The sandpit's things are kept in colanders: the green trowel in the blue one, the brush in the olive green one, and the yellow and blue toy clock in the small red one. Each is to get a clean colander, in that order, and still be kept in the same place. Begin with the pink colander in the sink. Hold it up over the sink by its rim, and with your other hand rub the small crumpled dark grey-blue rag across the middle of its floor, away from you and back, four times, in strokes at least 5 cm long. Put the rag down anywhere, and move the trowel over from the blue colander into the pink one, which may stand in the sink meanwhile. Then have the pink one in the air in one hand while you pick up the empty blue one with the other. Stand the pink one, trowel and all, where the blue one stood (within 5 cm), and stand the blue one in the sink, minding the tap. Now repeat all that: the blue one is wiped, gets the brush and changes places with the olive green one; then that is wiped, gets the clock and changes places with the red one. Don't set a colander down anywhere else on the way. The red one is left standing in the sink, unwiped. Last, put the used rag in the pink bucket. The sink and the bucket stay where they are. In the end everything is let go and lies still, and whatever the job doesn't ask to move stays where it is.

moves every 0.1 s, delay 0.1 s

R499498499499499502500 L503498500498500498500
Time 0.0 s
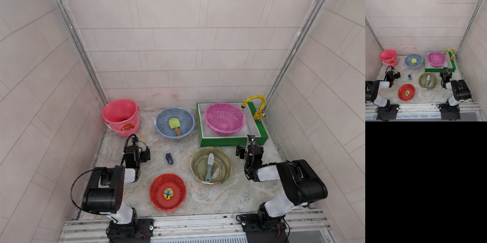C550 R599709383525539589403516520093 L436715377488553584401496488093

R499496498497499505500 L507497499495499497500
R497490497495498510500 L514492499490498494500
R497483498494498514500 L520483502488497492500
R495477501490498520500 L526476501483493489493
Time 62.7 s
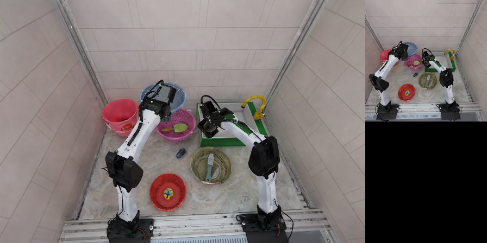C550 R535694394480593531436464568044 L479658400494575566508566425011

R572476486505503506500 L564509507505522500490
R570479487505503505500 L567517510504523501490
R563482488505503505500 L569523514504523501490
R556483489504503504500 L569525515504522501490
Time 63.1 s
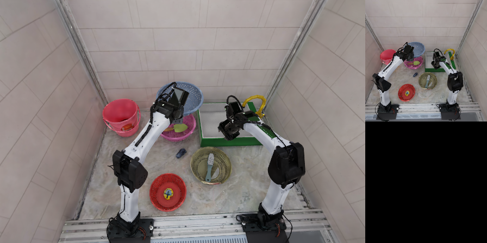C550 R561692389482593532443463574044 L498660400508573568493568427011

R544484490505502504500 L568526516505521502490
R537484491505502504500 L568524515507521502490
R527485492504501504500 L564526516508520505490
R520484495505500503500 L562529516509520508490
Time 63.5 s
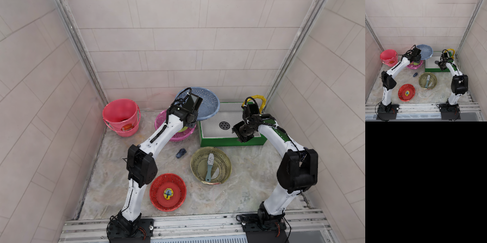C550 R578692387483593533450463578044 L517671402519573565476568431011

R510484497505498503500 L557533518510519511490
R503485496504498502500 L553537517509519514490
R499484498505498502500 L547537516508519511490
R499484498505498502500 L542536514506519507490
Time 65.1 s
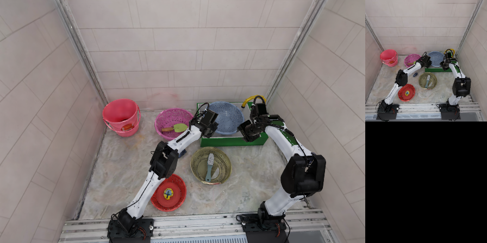C550 R582687386480591537450458576044 L550704409544571556450570449011

L502509505501501499526
L502508505501501499526
L502507505501501499520
L500510502
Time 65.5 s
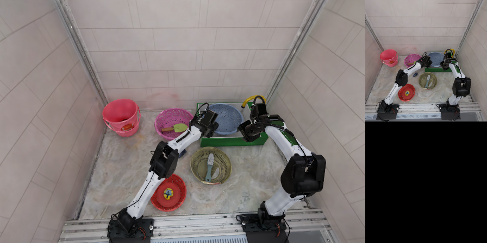C550 R582687386480591537450458576044 L551703410545569557452572451035

L498512500
L498511498
L498508498
L499505498
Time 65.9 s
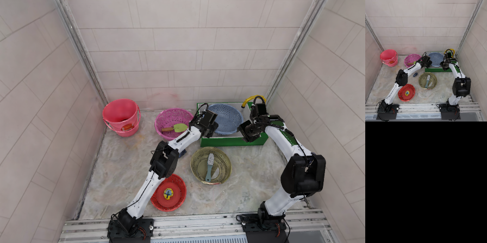C550 R582688385480591537450458576044 L551705411546569557451573451035

L499503498
L499502499
hold
hold
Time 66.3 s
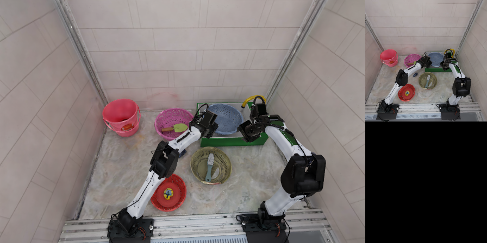C550 R582688385480591537450458576044 L551706410545569556451572451035

hold
R502500505499499501500 L497496497
R505499509 L496492495
R512498519499496501500 L491484490
R515496528500494501500 L488471486
R518497536501491502500 L481461478501502502500
R518501538500489502500 L477452474502503503500
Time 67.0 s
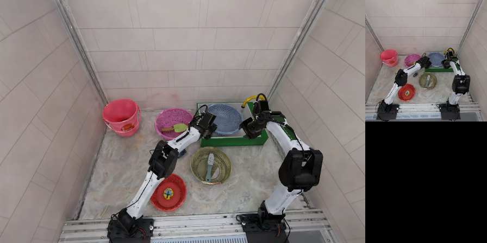C550 R586688392479591536449458576044 L548707408544571555450570450035

R510510534500489502500 L468449472506509508500
R503517528499490502500 L461447472510514512500
R495520517499492502500 L452454472513521518500
R492517513500495501500 L446461473515526523500
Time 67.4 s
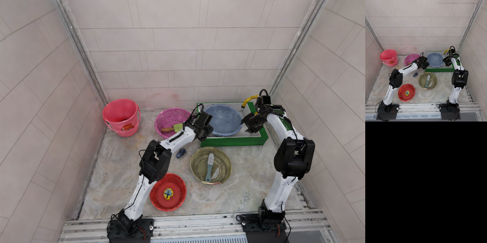C550 R591692402475591534445458572044 L538700399541575552438565455035

R493508510502497501500 L444471473516530526510
R494502509503498501500 L443478472516533529510
R496503506 L444483472515536529510
R496503504 L445486472514538529505
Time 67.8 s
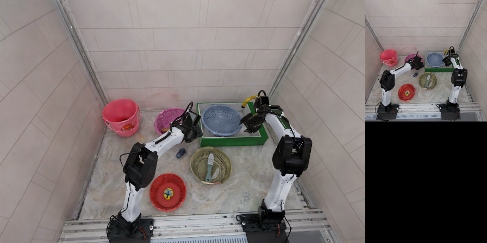C550 R591694404474591534444458571044 L520696390534580549414548481046

R496504503 L445488473513539529508
R495504503 L445491473512540529506
R496504502 L446495474511540528509
R497504501 L447498474510540527506
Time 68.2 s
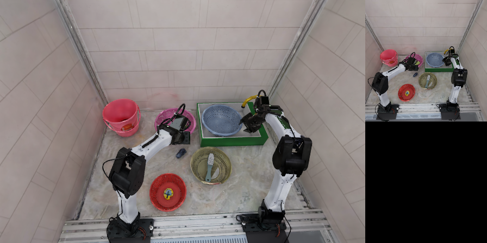C550 R591694405474590535444456571044 L501698382527586544404521517056

R497504501 L453502476508538524507
R498502500 L460503479507536521500
R498501500 L472506484506532517500
L480508487505528514500
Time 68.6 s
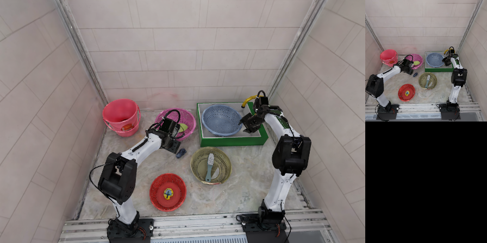C550 R590695405473590534444457570044 L485703375519591538413497549064

L495509492504522509500
L506509498505516506500
L513505504506510502500
L515507506505506501500
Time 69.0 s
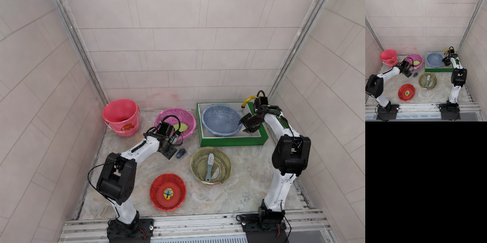C550 R590695405473590534443457570044 L481709372516593534426489566064

L512504504503503500500
L508500503503502499500
L504496503503501499500
L504495502503500499500
